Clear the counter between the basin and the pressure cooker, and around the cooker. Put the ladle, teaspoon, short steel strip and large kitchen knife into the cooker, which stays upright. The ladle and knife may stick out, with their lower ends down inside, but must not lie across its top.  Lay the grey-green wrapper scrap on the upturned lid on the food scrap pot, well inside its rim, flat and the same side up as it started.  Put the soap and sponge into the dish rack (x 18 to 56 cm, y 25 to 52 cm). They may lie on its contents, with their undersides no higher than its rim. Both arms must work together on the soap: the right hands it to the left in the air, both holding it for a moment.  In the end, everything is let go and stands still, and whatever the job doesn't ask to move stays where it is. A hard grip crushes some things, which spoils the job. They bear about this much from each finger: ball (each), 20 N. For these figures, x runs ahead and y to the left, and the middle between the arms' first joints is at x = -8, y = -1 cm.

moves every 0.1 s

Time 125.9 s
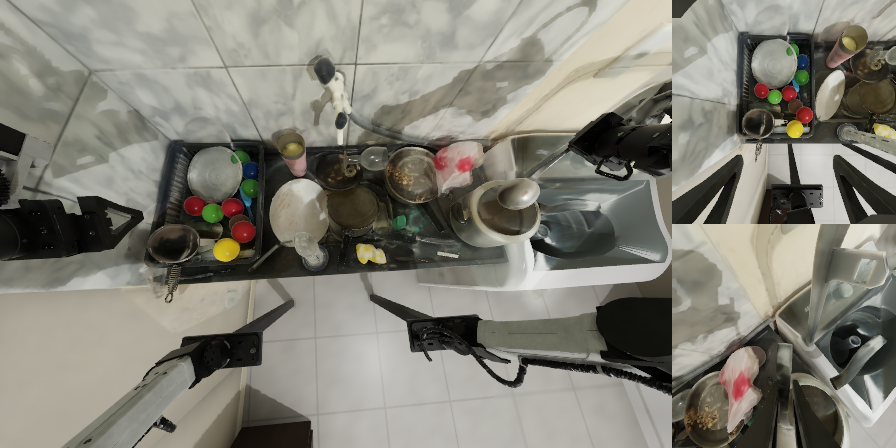C574 R647585326538570560581507442014 L415569272498589546600499506094

R498496498
R498497498
R498497498
R498497498
R498497498
R498498498
R499499499
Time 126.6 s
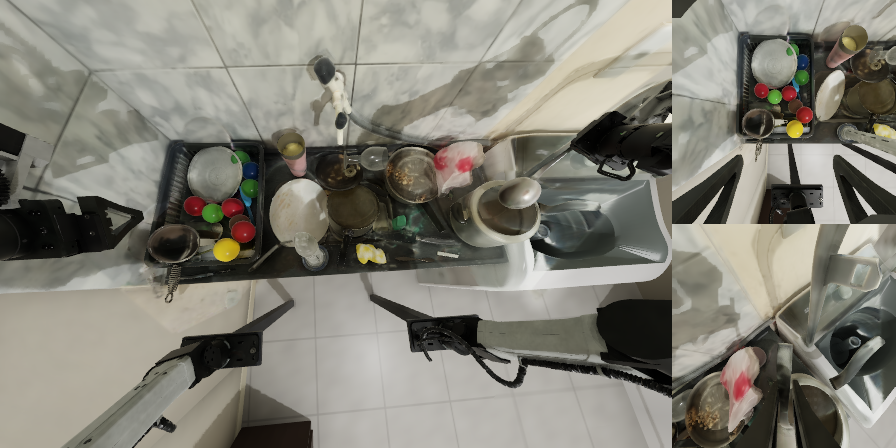C574 R647583326538570561581507442014 L415569272498589546600499506094

hold
R499503500
R499503500
R499503500
R499503500
R504499510501503499490
R509495521504506498490
R518490537507511495490
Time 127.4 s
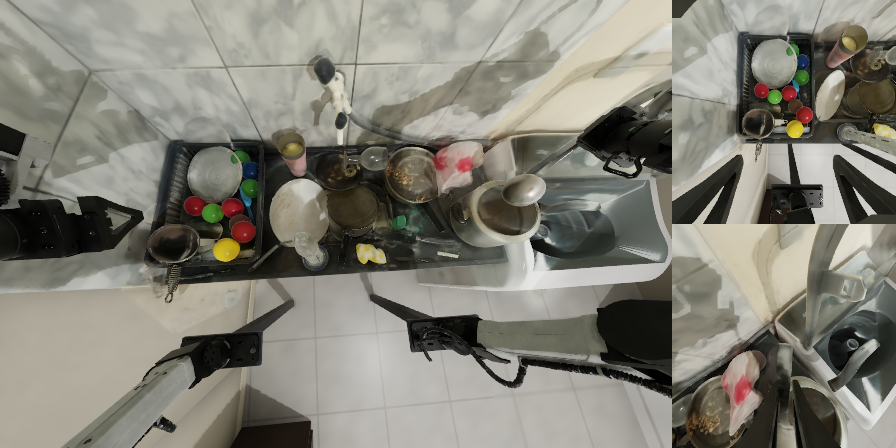C574 R649579327541566562579507440014 L415569272498589546600499506094

R523493551509515494490
R524508557509516493490
R524518555509517493490
R525533544507518492490
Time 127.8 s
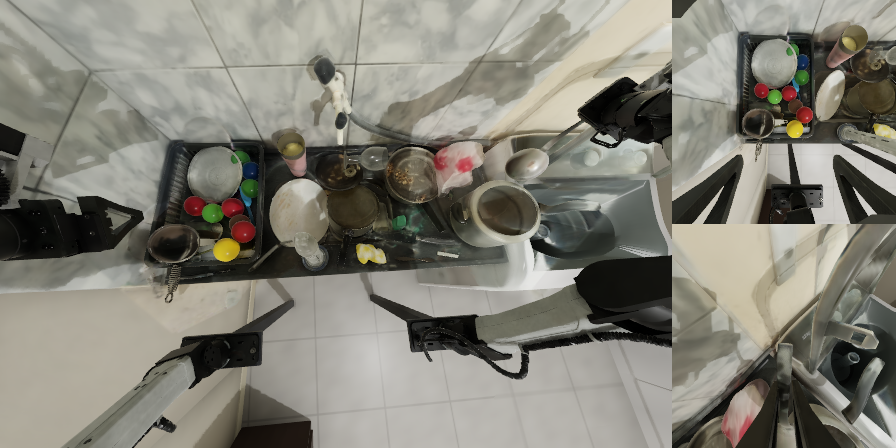C574 R655578342554557562572507431014 L415569272498589546600499506094

R526539537506518490490
R522549527504518491490
R518558521503517492490
R511570513501516497490
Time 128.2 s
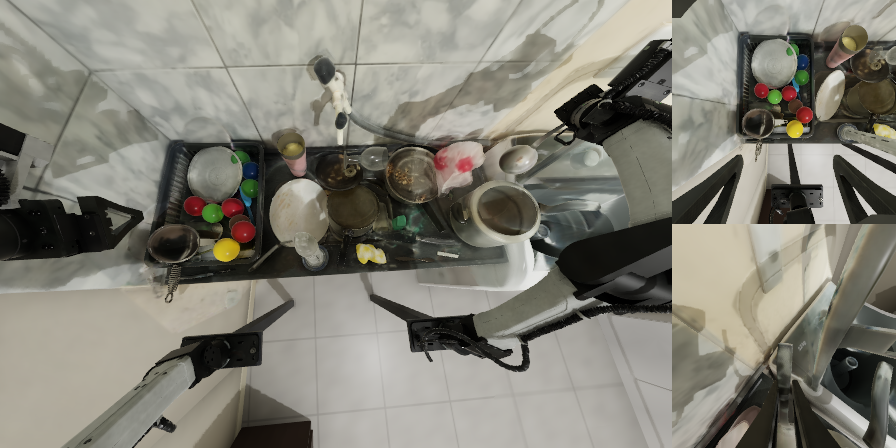C574 R661588349567549555561505421014 L415569272498589546600499506094

R507578508500515501490
R503580504500513505490
R500579501500513507490
R498569500500511507490
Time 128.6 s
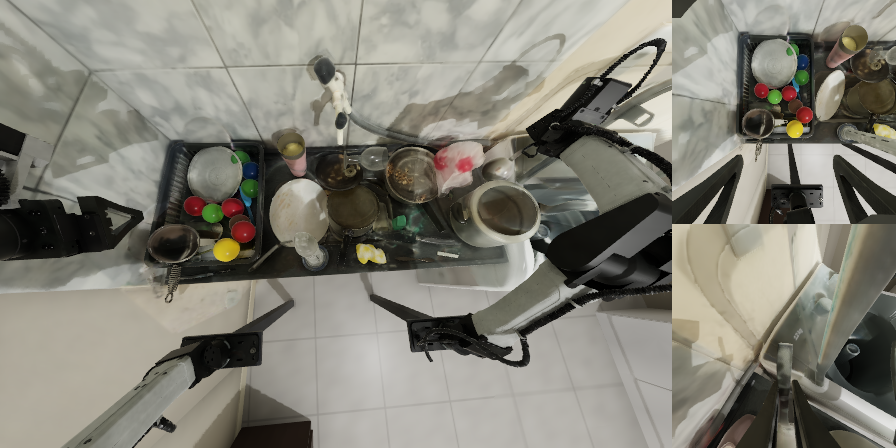C574 R662605349571552547551507414014 L415569272498589546600499506094

R497562500500509507490
R496548500499506505490
R496538501499504503490
R496532501498503502490
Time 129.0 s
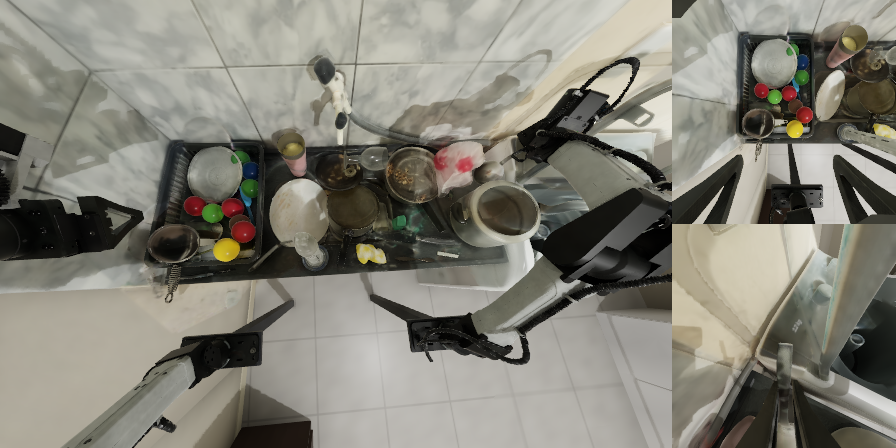C574 R662611349571554545547511412014 L415569272498589546600499506094

R496531501497503501490
R496532500496502501490
R496532500496502501490
R496530500496501502490
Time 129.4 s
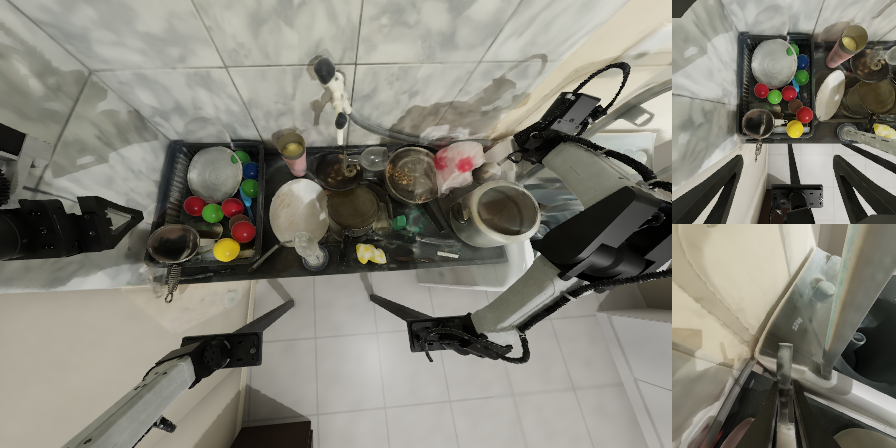C574 R662615349572554544546511412014 L415569272498589546600499506094

R497522499496501501490
R499508499
R501498499
R501495499
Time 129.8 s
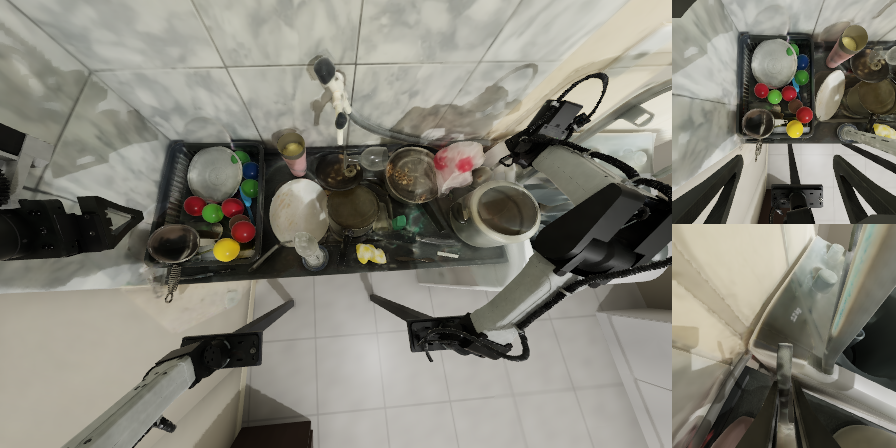C574 R661620349571556542545508411014 L415569272498589546600499506094

R501496500
R500496500
R500496500
R500496500
R500496500
R500496500
R500496500
R500496500
R500496500
R500496500
R500497500
R500497500
R500497500
R500497500
R492498500501497500490
R484498500501495499490
R477499500502493499490
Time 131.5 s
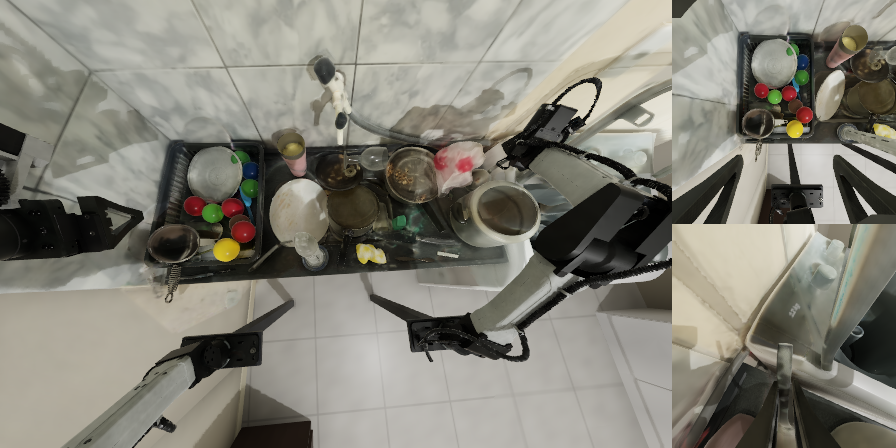C574 R659623347571558541546507411014 L415569272498589546600499506094

R472492503503491498490
R473486505505490499490
R475483505505490500490
R477486502504492501490
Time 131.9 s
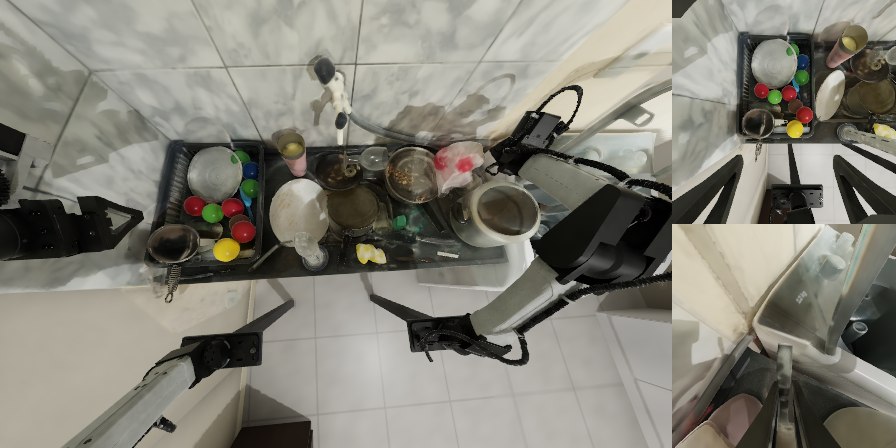C574 R652625346569558545551506414014 L415569272498589546600499506094

R476490499503493503490
R475494496502498503490
R475497492501502503490
R479498488501508503490
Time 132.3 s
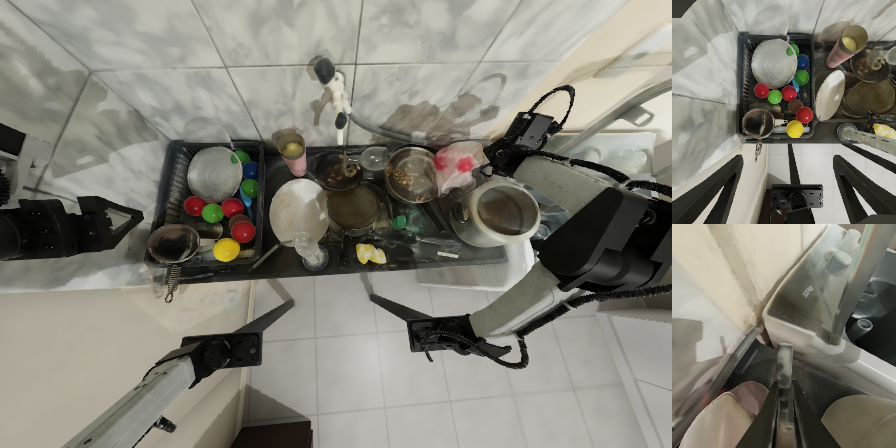C574 R644624345567558547552508415014 L415569272498589546600499506094

R484500483500513502490
R490500482500514501490
R495500481500513500490
R497501483500512499490
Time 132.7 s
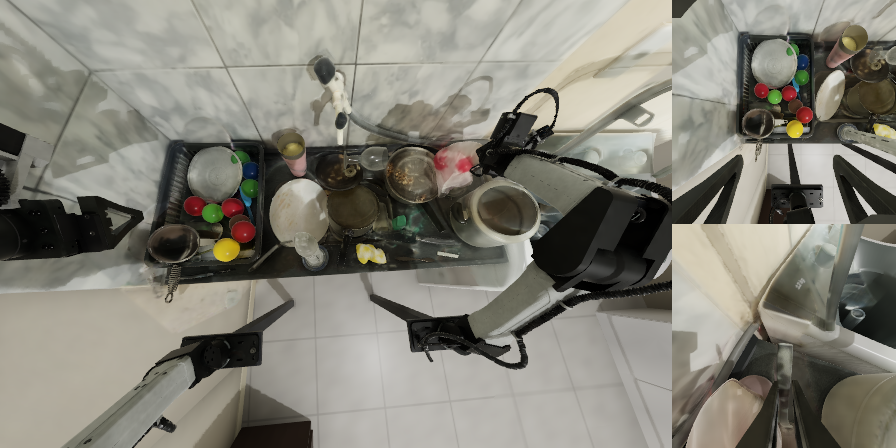C574 R640625343571558541544510411014 L415569272498589546600499506094

R498502484499511499490
R497504484498510500490
R497508487497507500490
R499510489497505500490
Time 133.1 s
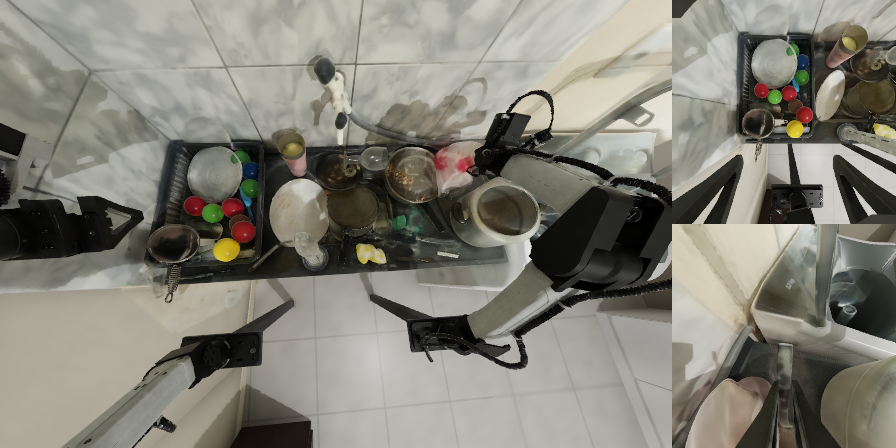C574 R640625341574557536537511408014 L415569272498589546600499506094

R500509491497503500490
R500509492496503500490
R500510492496502500490
R500510492496502500490
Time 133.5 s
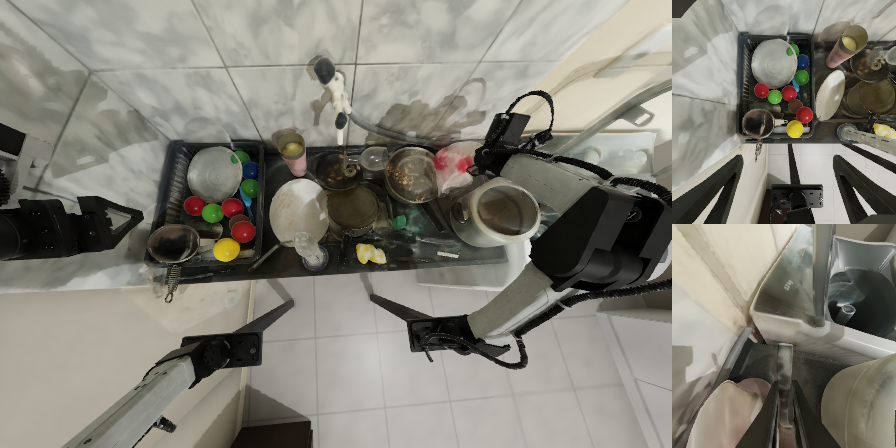C574 R640625341574556536536512407014 L415569272498589546600499506094

R499510493496501500490
R499510492496501500490
R499510493496501500490
R499509494496501501490
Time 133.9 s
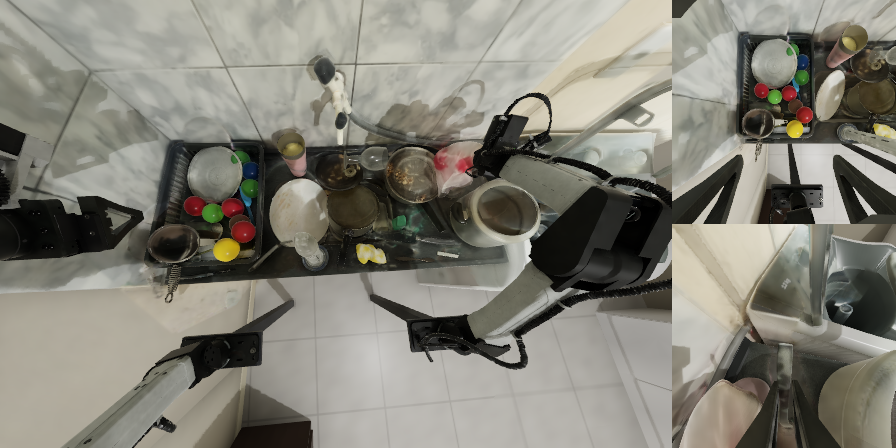C574 R640626339575557534535511407014 L415569272498589546600499506094

R499506497
R499505498
R499505498
R499505499
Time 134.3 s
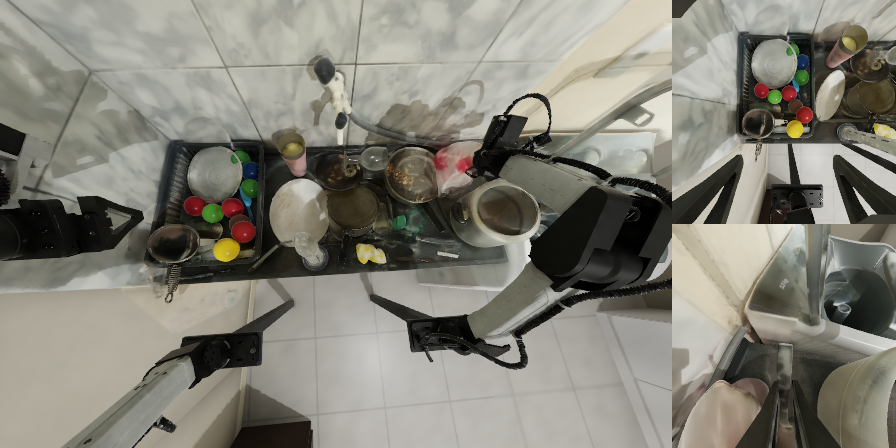C574 R640626339575557534534511406014 L415569272498589546600499506094

R499505499
R499504500
R499504500
R499504501
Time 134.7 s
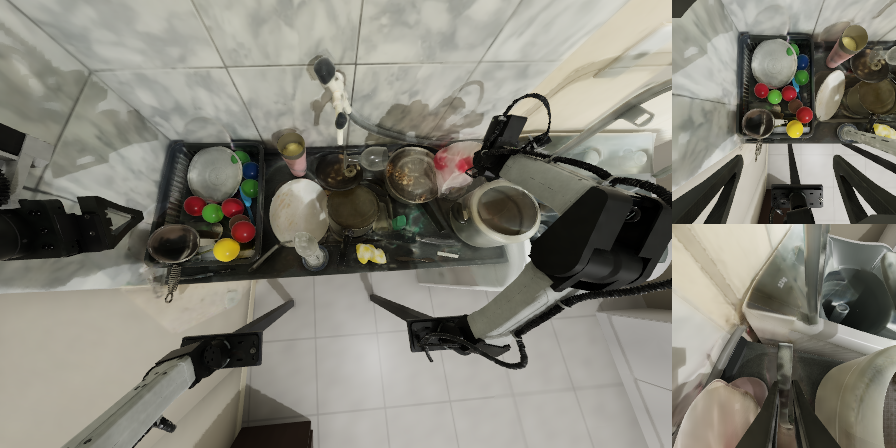C574 R640626338575557532533509406014 L415569272498589546600499506094

R499503502
R500503502
R500503502
R500503502
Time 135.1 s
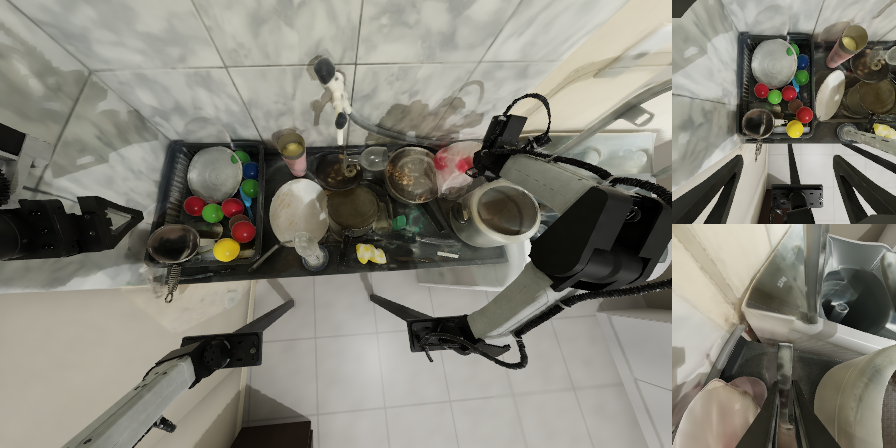C574 R640626338575558532534508406014 L415569272498589546600499506094

R500502502
R500502502
R500502502
R499502502
R500502502
R499502502
R502502505501495500490
R505503508500490501490
R508503512501487501490
R511503513501485501490
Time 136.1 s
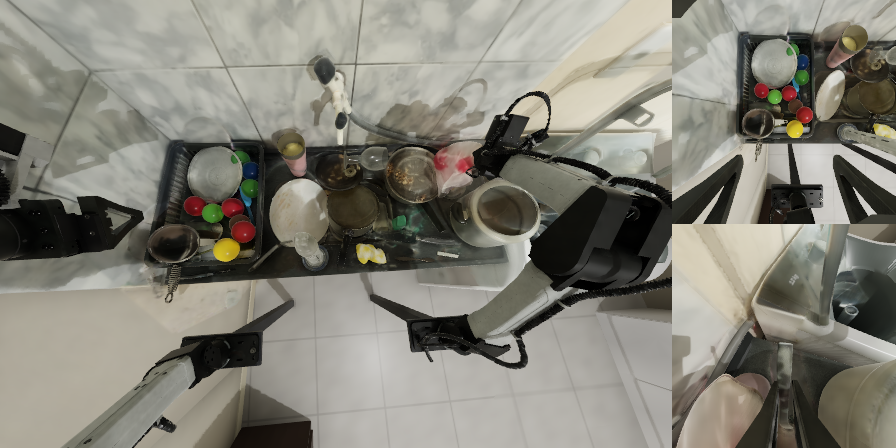C574 R639627342571559539543508410014 L415569272498589546600499506094

R516502512501486500490
R519500512502487499490
R521498511502490498490
R522496511503492497490
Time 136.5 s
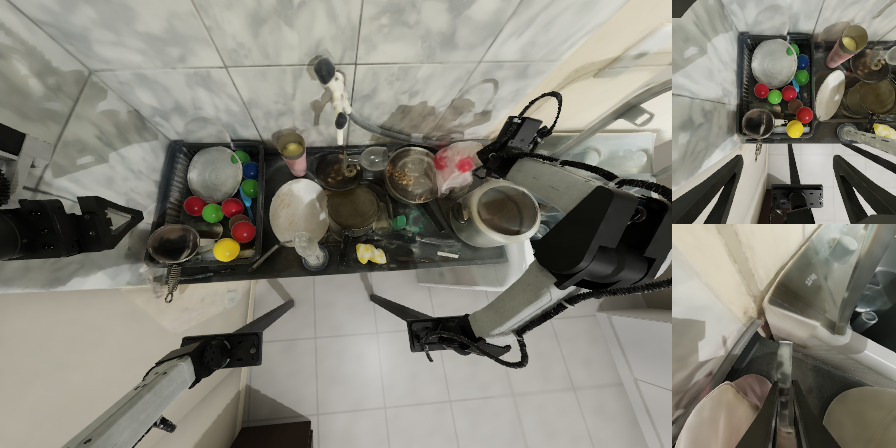C574 R643628345564560547553509416014 L415569272498589546600499506094

R524494510503496495490
R526491510504499494490
R528488509505503493490
R530485508506507492490
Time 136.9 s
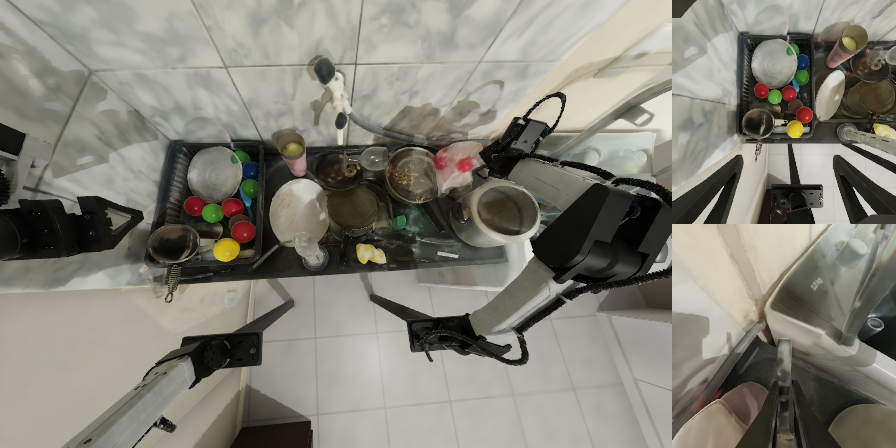C574 R647630348564559549556509418014 L415569272498589546600499506094

R531482507507511491490
R532479506508514490490
R532477504508517489490
R531477501508519489490
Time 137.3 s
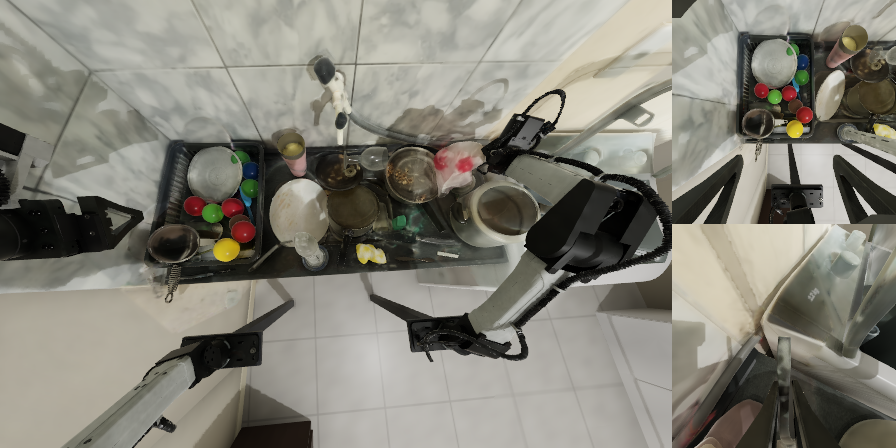C574 R652629352570554546551507414014 L415569272498589546600499506094

R528477499508521489490
R525477498507522490490
R522478497507522490490
R520479495506521491490
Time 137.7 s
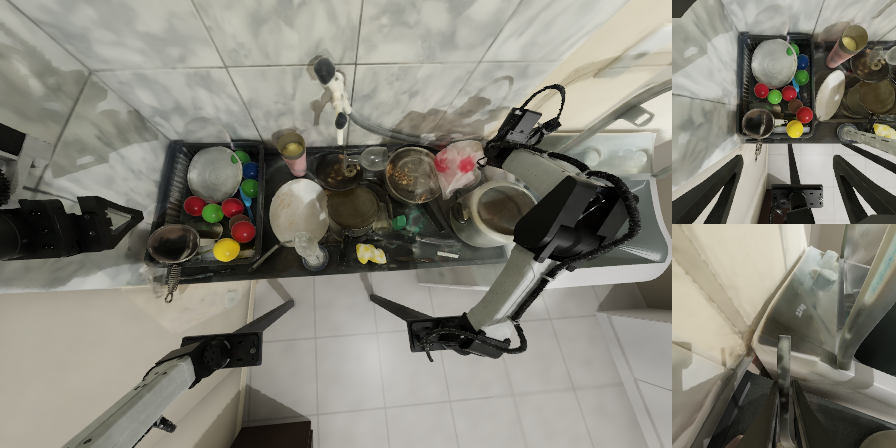C574 R658628354581547536538507408014 L415569272498589546600499506094

R513481493505516493490
R508483492504512494490
R502481491503509495490
R498478490503507496490
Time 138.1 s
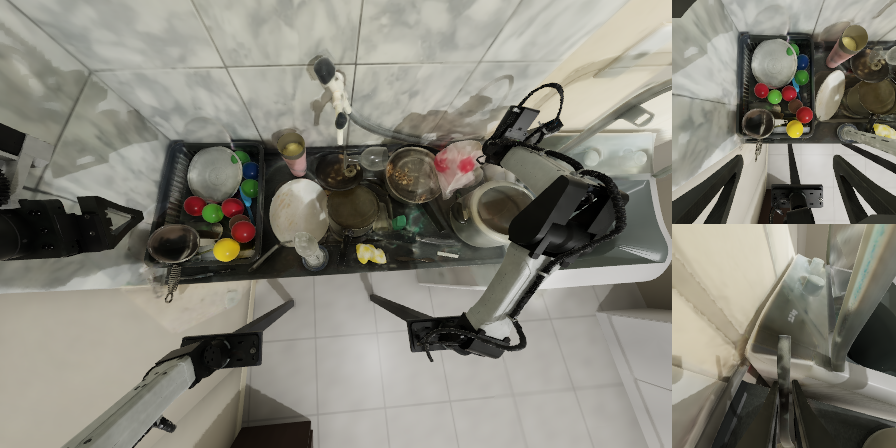C574 R660627353584544531531507405014 L415569272498589546600499506094

R497470489503506496490
R497463487503505497490
R497456484503505497490
R496449482503505497490
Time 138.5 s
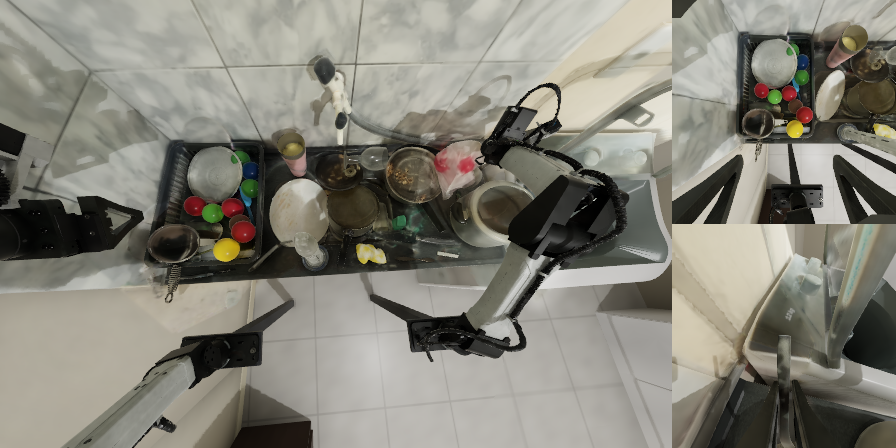C574 R659627352584545529530505405014 L415569272498589546600499506094

R497448485504504496490
R499448489507504496490
R501449492508505495490
R502452492508505495490
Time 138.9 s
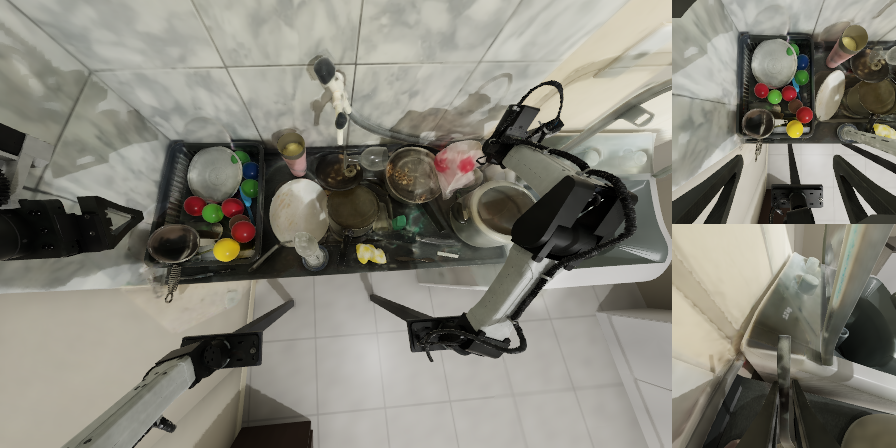C574 R658626350584546528530503405014 L415569272498589546600499506094

R502454493508505495490
R502453493508505495490
R502455494508504495490
R502461496507503496490
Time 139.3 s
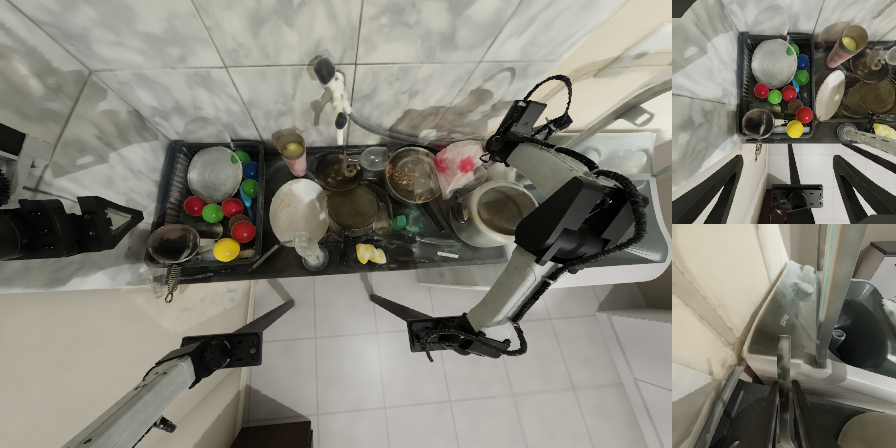C574 R658619349586543527528505404014 L415569272498589546600499506094

R501473498505502498490
R501487500503501499490
hold
R500503502
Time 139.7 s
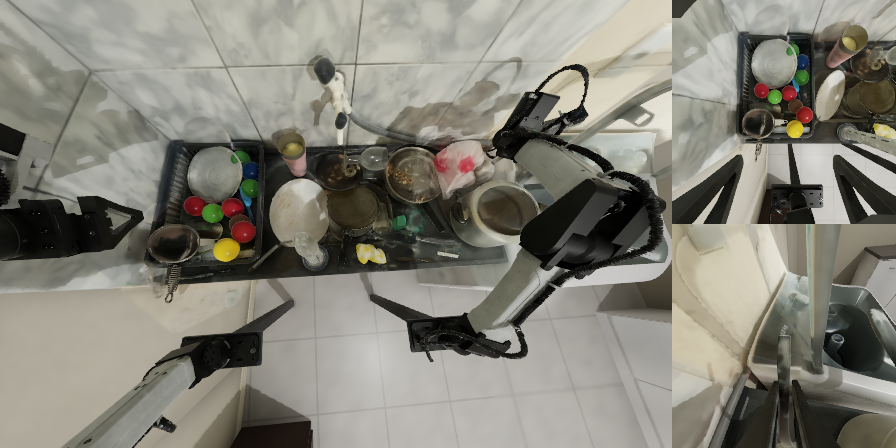C574 R658613348587540527526508404014 L415569272498589546600499506094

R500503502
R500503502
R500503502
R500503502
R500503502
R500503502
R500503502
R500503502
R500503501
R500502501
R500502501
R500502501
R500502501
R500502502500492500508
R500503502500485500500
R500502501500479500500
R501490503502475500500
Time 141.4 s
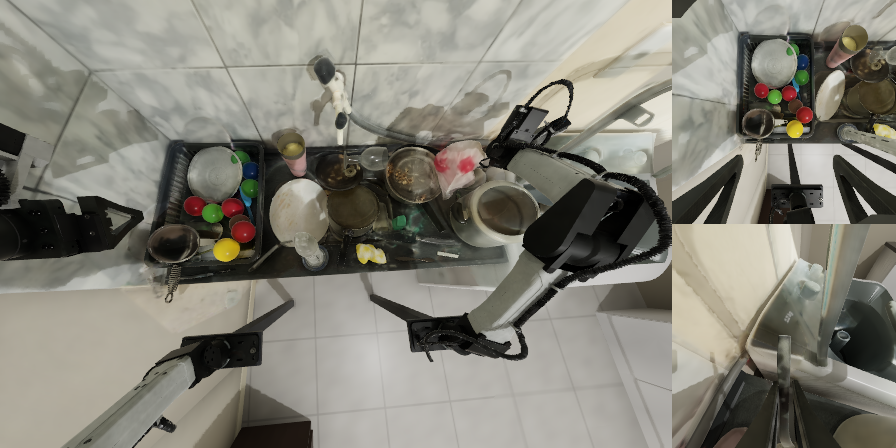C574 R656622348582546535538503408014 L415569272498589546600499506094

R506473506507473498500
R507464508510473497500
R505465509510472497500
R501470510509470497500
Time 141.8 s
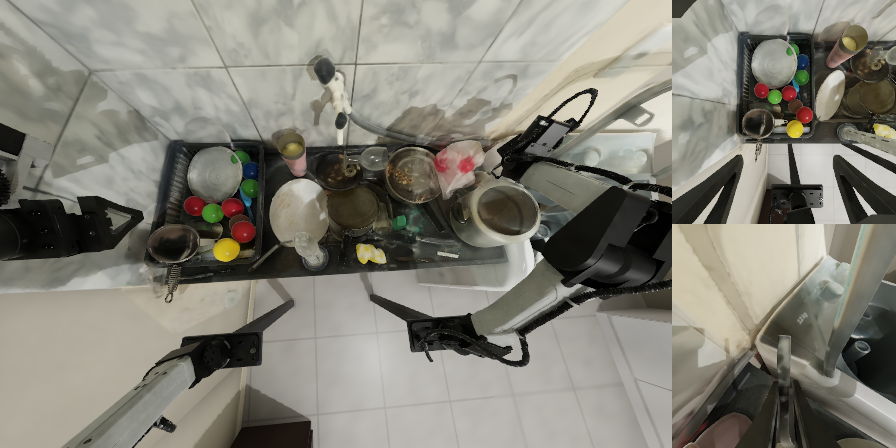C574 R658620348570547554558506419014 L415569272498589546600499506094

R498476509507469498500
R497477507507469497500
R496476506506470498500
R495475505505472498500
